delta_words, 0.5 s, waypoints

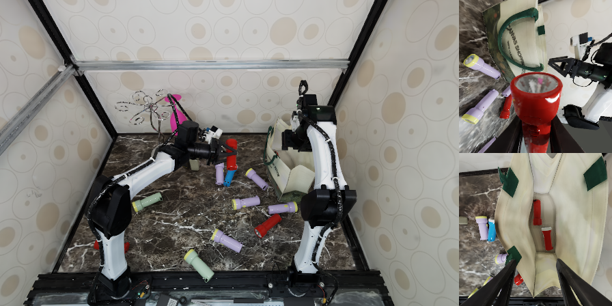R 245 614 539, -4 94 33, 100 5 -4, 62. L 15 621 510, 97 25 5, 25 -96 -13, 35. Camera 878, 1 77 64, 100 -1 0

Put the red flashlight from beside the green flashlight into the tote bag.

R left 79 up 22 near 33 ccw 4 tipleft 18 open 1 L right 15 up 19 away 16 tipaway 1 cw 1 tipright 7 close 15
